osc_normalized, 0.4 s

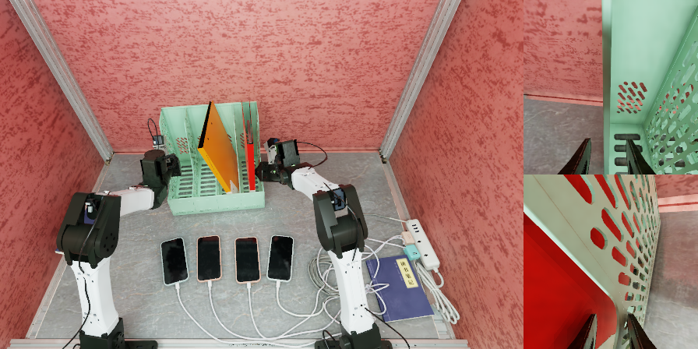R 560 -62 92, 54 56 -63, 34 -83 -44, 27. L 589 259 144, 95 10 -31, 11 -99 1, 33. Camera -148 -74 908, 65 1 -76, 0 -100 -1

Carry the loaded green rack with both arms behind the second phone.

[-0.133, -0.086, 0.126, -0.001, 0.004, 0.000, 0.09, -0.266, -0.027, 0.070, 0.005, 0.007, -0.001, -0.41]
